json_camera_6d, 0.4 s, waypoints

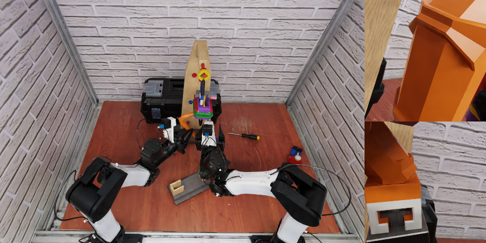R 115 22 794, 16 -83 54, 97 2 -25, 59. L 27 37 822, 73 -59 35, 60 30 -74, 16. Camera 887, 1 -63 -78
{"right": {"position": [0.115, 0.022, 0.794], "rotation": [-0.190, -0.560, -0.806, 0.969, 0.025, -0.245], "gripper": 0.059}, "left": {"position": [0.027, 0.037, 0.822], "rotation": [-0.332, -0.750, -0.573, 0.599, 0.302, -0.742], "gripper": 0.016}}

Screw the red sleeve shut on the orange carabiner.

{"right": {"position": [0.110, 0.025, 0.797], "rotation": [-0.184, -0.562, -0.806, 0.972, 0.016, -0.234], "gripper": 0.060}, "left": {"position": [0.027, 0.037, 0.822], "rotation": [-0.339, -0.746, -0.574, 0.595, 0.303, -0.745], "gripper": 0.007}}
